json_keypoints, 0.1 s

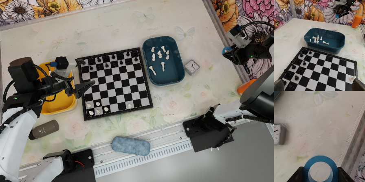R 264 -478 111, 53 21 -82, 45 -89 6, 47. L 282 121 219, 24 -93 -29, -97 -25 2, 91. Camera -3 14 792, 28 -8 -96, -27 -96 0
{"right": {"points": [200.4, -503.6, 209.7, 249.4, -448.7, 109.2, 279.1, -508.3, 113.2]}, "left": {"points": [253.5, 232.8, 253.6, 228.2, 107.3, 220.4, 335.7, 135.6, 217.7]}}

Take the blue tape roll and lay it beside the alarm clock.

{"right": {"points": [196.2, -499.2, 199.3, 252.0, -457.5, 101.0, 261.8, -477.5, 100.6]}, "left": {"points": [253.5, 232.7, 253.5, 227.6, 107.1, 220.4, 336.1, 135.7, 217.5]}}
